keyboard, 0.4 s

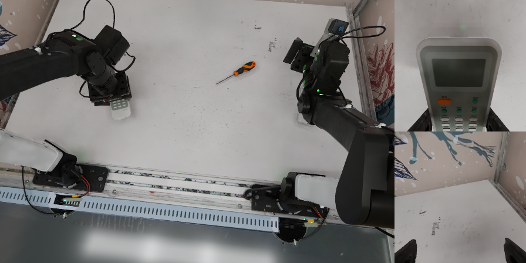R 319 556 478, 25 29 92, 95 9 -29, 93. L -233 657 371, 2 99 11, 97 -5 24, 56. Camera 719, 0 93 38, 100 0 0

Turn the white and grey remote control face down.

R> a71 f29 w20 k17 q14 j13 x4 L> d19 r5 w4 i11 e16 j1 x10
